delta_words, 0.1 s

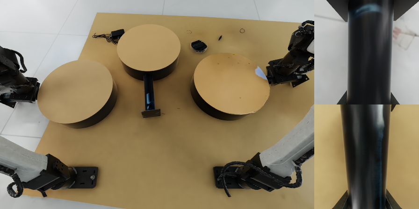R 514 538 362, 25 96 9, 10 7 -99, 40. L -554 543 283, -34 94 1, -7 -3 100, 40. Camera 572, -1 91 41, 100 1 0

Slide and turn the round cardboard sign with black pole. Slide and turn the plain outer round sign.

R right 14 up 10 near 76 tipnear 4 cw 18 tipright 3 close 40 L right 10 up 11 near 62 tipnear 2 ccw 17 tipright 1 close 40
